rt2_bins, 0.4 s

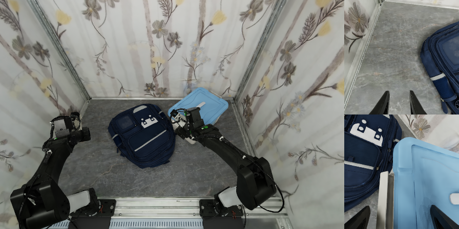R 369 -129 186, 69 26 -68, 65 -64 41, 85. L 327 401 162, 68 13 -72, 19 -98 1, 30. Camera -134 -64 880, 63 -1 -77, 0 -100 1

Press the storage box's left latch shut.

0 128 128 127 128 128 130 63 128 128 128 128 128 128 175
